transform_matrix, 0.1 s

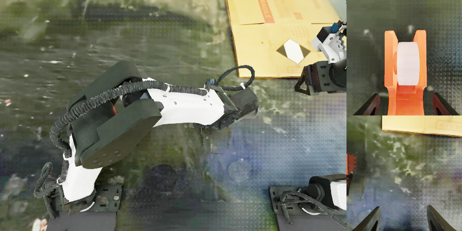R 257 -286 198, 33 3 -95, 10 -100 1, 62. L 259 -44 17, 47 2 -88, 0 -100 -2, 73. Camera -30 61 595, 45 1 -89, 1 -100 0
right matrix: 0.941 0.096 0.325 0.257 0.093 -0.995 0.026 -0.286 0.326 0.005 -0.945 0.198; gripper: 0.062
left matrix: 0.885 0.001 0.466 0.259 -0.009 -1.000 0.019 -0.044 0.466 -0.021 -0.885 0.017; gripper: 0.073

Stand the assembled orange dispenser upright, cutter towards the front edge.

right matrix: 0.941 0.096 0.324 0.257 0.092 -0.995 0.027 -0.286 0.326 0.004 -0.946 0.198; gripper: 0.063
left matrix: 0.886 0.000 0.464 0.254 -0.011 -1.000 0.020 -0.044 0.464 -0.023 -0.885 0.025; gripper: 0.074
